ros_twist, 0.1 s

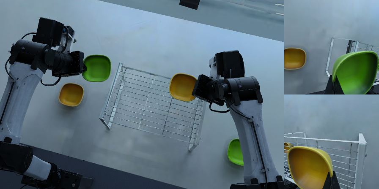R 387 -116 214, 20 38 -90, -3 -92 -39, 2. L 362 259 239, 30 -33 -89, 18 -90 40, 2. Camera 59 -15 1057, 31 8 -95, 25 -97 0

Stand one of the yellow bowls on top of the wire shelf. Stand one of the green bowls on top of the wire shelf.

right_twist: {linear: {x: -0.002, y: -0.003, z: -0.033}, angular: {x: -0.01, y: 0.03, z: -0.01}}
right_gripper: {position: 0.000}
left_twist: {linear: {x: 0.022, y: -0.090, z: 0.015}, angular: {x: -0.01, y: -0.02, z: -0.17}}
left_gripper: {position: 0.000}
